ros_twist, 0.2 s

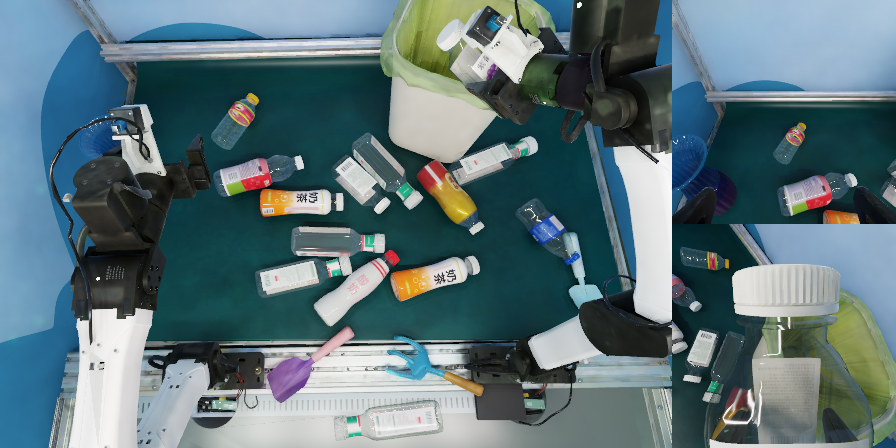R 403 -162 397, 64 39 -66, 73 -57 37, 49. L 339 311 332, 93 2 -36, 2 -100 0, 89. Camera 24 55 878, 31 0 -95, -2 -100 -1

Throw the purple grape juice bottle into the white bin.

right_twist: {linear: {x: 0.104, y: -0.028, z: 0.013}, angular: {x: 0.11, y: -0.13, z: -0.03}}
right_gripper: {position: 0.043}
left_twist: {linear: {x: 0.000, y: 0.000, z: 0.000}, angular: {x: 0.00, y: 0.00, z: 0.00}}
left_gripper: {position: 0.090}
